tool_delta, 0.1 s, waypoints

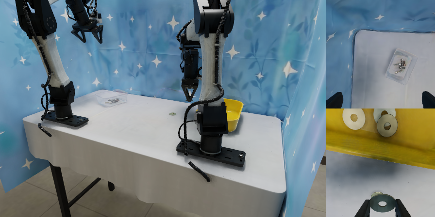R 115 284 843, 0 100 -6, -21 -6 -98, 31. L -341 63 1049, 17 89 42, 92 0 -38, 94. Camera 370, 0 37 93, 100 0 0

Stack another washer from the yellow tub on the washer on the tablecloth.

R455494504506498495495 L500500500500500500501
